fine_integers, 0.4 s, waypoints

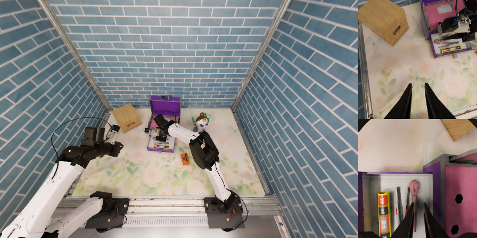R 403 74 54, 27 39 -88, 96 -10 25, 19. L 258 260 196, 56 -14 -82, -26 -96 -2, 25. Camera -54 -58 801, 64 -1 -77, -1 -100 1
40307,7389,5391,-21313,-20418,-7338,1879,25791,26021,19558,29112,-3972,9241,2472

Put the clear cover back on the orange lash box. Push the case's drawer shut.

38657,2894,11492,-22082,-20435,-6215,1822,26287,22002,16700,29731,-2817,10161,4402
